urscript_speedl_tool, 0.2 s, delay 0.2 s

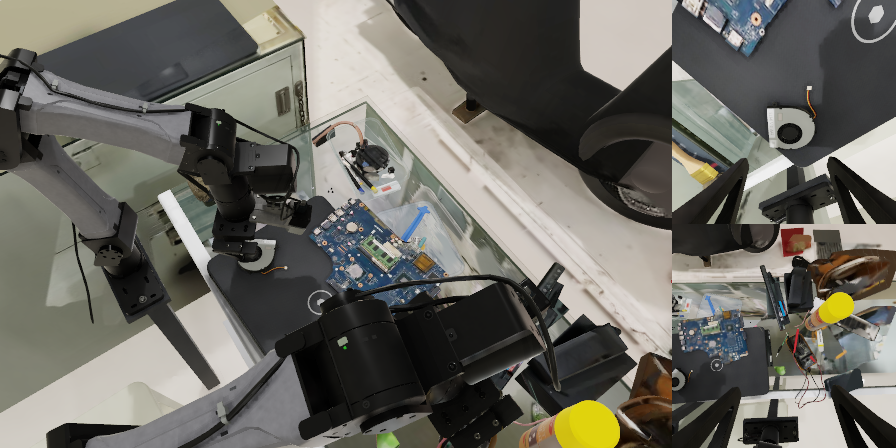R 132 549 158, 45 86 26, 53 -2 -85, 92. L -146 778 449, 5 100 0, -8 1 -100, 81. Camera 872, 0 85 52, 100 0 0

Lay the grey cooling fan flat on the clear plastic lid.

speedl(in_tool([0.000, 0.000, 0.000, 0.00, 0.00, 0.00]), a=5) # right
rq_move(0) # right
speedl(in_tool([-0.003, -0.004, 0.002, 0.00, 0.00, 0.00]), a=5) # left
rq_move(27) # left
